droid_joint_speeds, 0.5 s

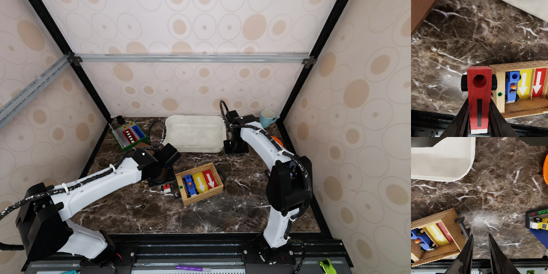R joints 19 108 96 -71 4 16, 367 -196 143, 13 -2 -99, 3 -100 3, 26. L joints -42 91 69 -57 -11 -58, 256 110 126, 27 0 -96, 26 -96 7, 26. Camera -58 -53 795, 64 -2 -77, -1 -100 1

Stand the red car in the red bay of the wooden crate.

[-0.35, 0.07, 0.01, 0.19, -0.01, -0.16, 0.72, -0.23, 0.49, 0.68, -0.25, -0.04, -0.25, 0.83]
